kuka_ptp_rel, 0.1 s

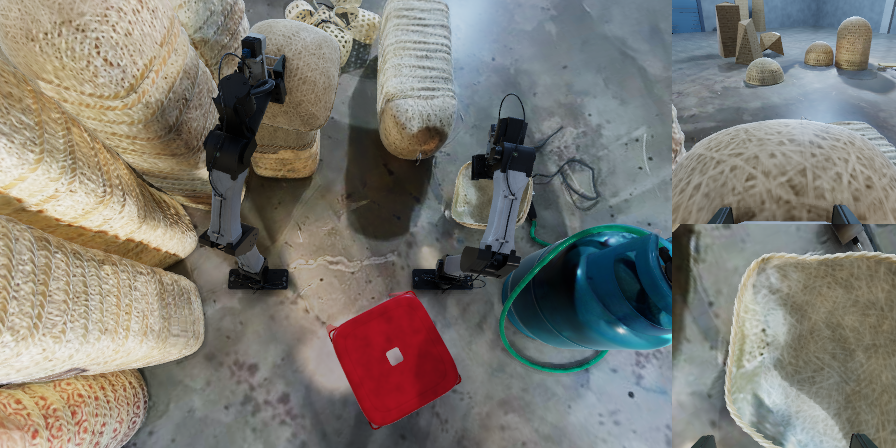R joints -12 80 99 -87 9 -9, 263 -393 291, 32 -23 -92, -11 -97 21, 65. L joints -20 96 148 -54 -6 -1, 378 189 600, 97 -25 -4, -25 -97 1, 49. Camera -218 49 1237, 32 0 -95, 0 -100 0

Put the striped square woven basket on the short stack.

R: PTP_REL {A1 0.01, A2 0.41, A3 0.09, A4 -0.11, A5 1.46, A6 0.29}
R: GRIP(64.2)
L: PTP_REL {A1 0.71, A2 0.56, A3 -0.33, A4 0.15, A5 0.11, A6 0.17}
L: GRIP(5.8)
